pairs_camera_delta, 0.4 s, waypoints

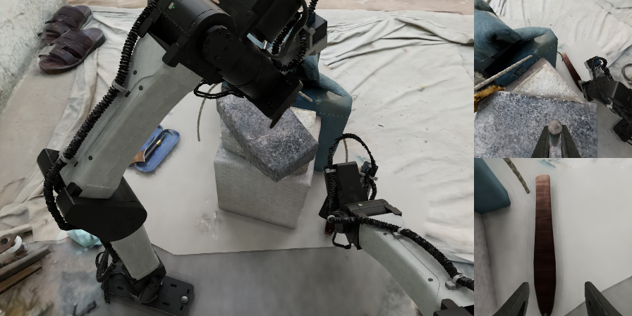R 256 120 768, 31 7 95, 86 41 -31, 55. L 79 -97 543, 51 16 85, 58 66 -47, 12. Camera 782, -1 -57 -82

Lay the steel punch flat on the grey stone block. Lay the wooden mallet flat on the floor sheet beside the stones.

R: position x=+0 y=+0 z=+0 grip=+1 | L: position x=+3 y=+12 z=+24 rotation rx=-3.2 ry=-4.5 rz=+2.5 grip=-4
